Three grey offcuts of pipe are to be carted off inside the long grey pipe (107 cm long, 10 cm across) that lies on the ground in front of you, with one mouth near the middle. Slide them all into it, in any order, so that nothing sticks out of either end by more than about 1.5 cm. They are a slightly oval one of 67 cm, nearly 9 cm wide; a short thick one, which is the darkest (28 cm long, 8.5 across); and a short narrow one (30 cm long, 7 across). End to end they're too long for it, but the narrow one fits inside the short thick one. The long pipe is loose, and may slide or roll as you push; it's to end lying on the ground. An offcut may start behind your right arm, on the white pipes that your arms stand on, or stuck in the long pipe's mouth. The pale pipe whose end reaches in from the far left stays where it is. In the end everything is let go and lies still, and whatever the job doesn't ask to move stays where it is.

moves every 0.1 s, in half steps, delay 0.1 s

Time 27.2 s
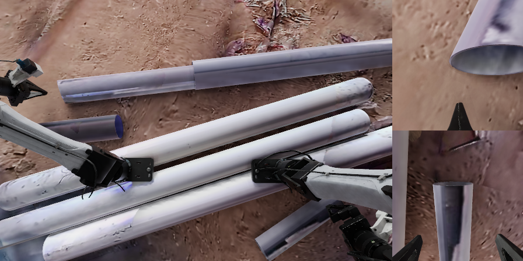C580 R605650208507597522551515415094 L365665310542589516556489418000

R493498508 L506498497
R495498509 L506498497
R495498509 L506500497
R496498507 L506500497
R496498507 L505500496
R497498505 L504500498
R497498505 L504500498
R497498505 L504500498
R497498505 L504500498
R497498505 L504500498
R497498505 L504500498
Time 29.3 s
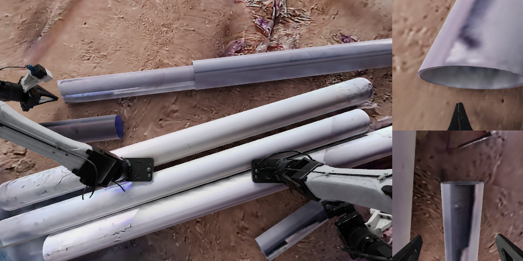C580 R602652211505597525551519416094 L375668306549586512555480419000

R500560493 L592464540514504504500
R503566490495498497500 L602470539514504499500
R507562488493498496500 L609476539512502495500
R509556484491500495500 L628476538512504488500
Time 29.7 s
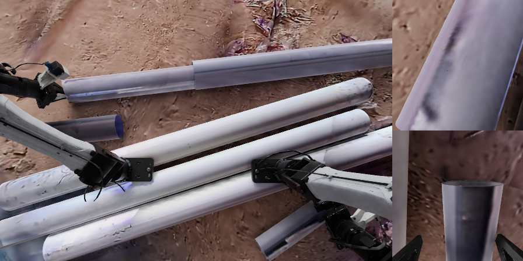C580 R600661213503596527551522417094 L390665308550586512551482416000

R508542486491500495500 L636478540512504484500
R510530483491500495500 L637480539513504482500
R513518482491500495500 L635482539513502482500
R510512483492500498500 L637484539512500479500
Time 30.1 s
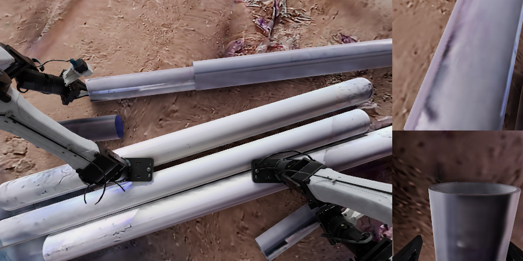C580 R600666213504596526551521416094 L410665311557582510545479413000

R507508488494500499500 L636486540514500480500
R505506491 L636488540514500480500
R504506493496500500460 L635486542514500480500
R503506495496500500460 L634484544515500479500
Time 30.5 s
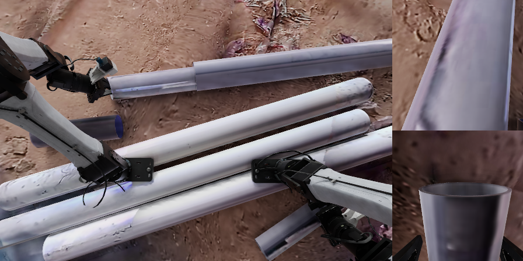C580 R601667212505597525551519416085 L432666313565576508539476411000

R502506492496500500460 L634478544515500479500
R501506494497500501460 L634476544518500478500
R501506494497500501460 L635474547519500479500
R503506495497500501460 L636472549519498479500
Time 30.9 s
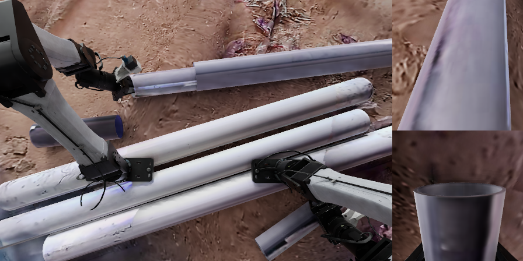C580 R601667212505597524551518416068 L452667315571570505533472410000

R503506495 L635472551518498481500
R503506495 L636470552518496481500
R503484495 L633468555519496483500
R503464495 L630466555519494483500
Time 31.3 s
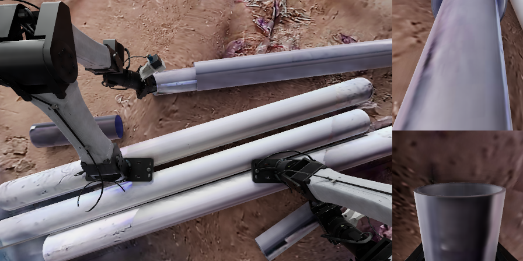C580 R601667212505597524551518416068 L473668317575566503529471409000

R501424494 L618464555518494485500
R502388492 L607466551517494487500
R502386492 L597470548516494489500
R495402504 L591474546517494491500
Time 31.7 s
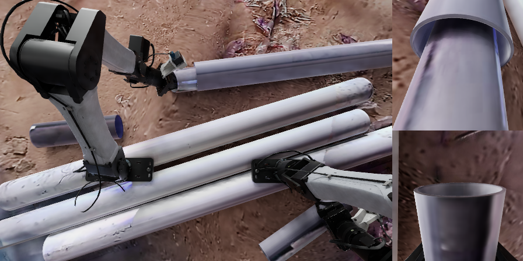C580 R602659211507597522551516416068 L488667320577563503527471408000

R486442515508502507490 L588478547517494491500
R484468519508502507490 L590478548517494494500
R490480508504502505490 L589478550519494495500
R497484501 L587476549520494493500
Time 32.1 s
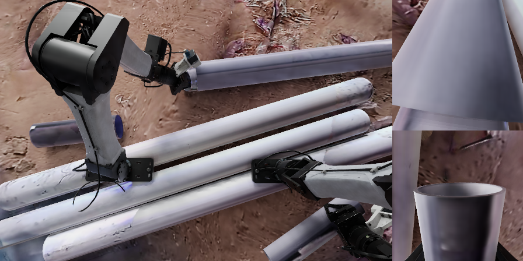C580 R601649212506597524551518416068 L501668321578562502528469409000

R500484496 L572476547520496493500
R501486494 L559476546520494493500
R502486492 L542472543520496493500
R502486492 L538470541523496493500
